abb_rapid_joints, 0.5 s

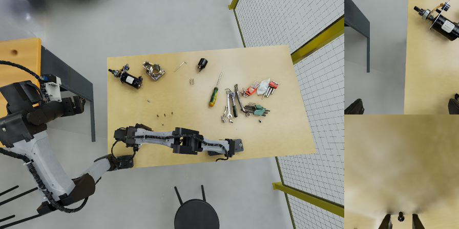R joints 75 142 117 -71 19 -70, 167 114 15, 29 -17 -94, 55 84 2, 24. L joints 13 77 99 -84 6 12, 277 355 324, 48 0 -88, -1 -100 0, 93. Camera 62 -18 915, 18 -3 -98, -14 -99 0
T_ROB_R: MoveAbsJ [75.5,142.0,117.2,-70.7,19.0,-70.1], vmax, fine, tool0;
T_ROB_R: g_MoveTo 24.1;
T_ROB_L: MoveAbsJ [12.5,77.1,98.8,-83.5,6.1,11.6], vmax, fine, tool0;
T_ROB_L: g_MoveTo 92.9;

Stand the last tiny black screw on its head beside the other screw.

T_ROB_R: MoveAbsJ [75.5,142.1,117.2,-70.8,19.1,-70.0], vmax, fine, tool0;
T_ROB_R: g_MoveTo 0.0;
T_ROB_L: g_MoveTo 93.0;
